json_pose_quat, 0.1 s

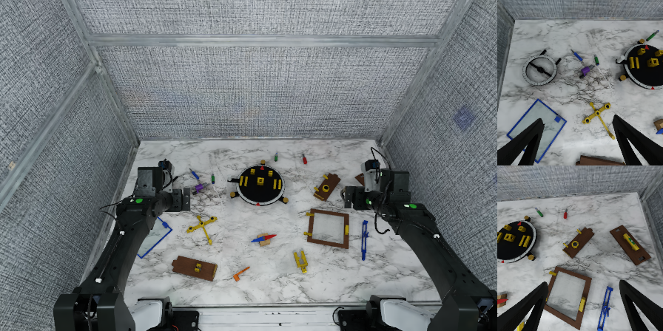R 343 -295 173, 71 9 -70, 5 -100 -8, 95. L 334 297 170, 63 -5 -78, -3 -100 5, 95. Camera -119 60 885, 63 0 -78, -1 -100 0
{"right": {"position": [0.343, -0.295, 0.173], "rotation": [0.047, -0.922, -0.007, -0.385], "gripper": 0.095}, "left": {"position": [0.334, 0.297, 0.170], "rotation": [0.026, 0.942, -0.005, 0.334], "gripper": 0.095}}

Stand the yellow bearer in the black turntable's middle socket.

{"right": {"position": [0.300, -0.296, 0.169], "rotation": [0.049, -0.967, 0.010, -0.251]}, "left": {"position": [0.297, 0.292, 0.182], "rotation": [0.051, 0.965, 0.006, 0.257]}}
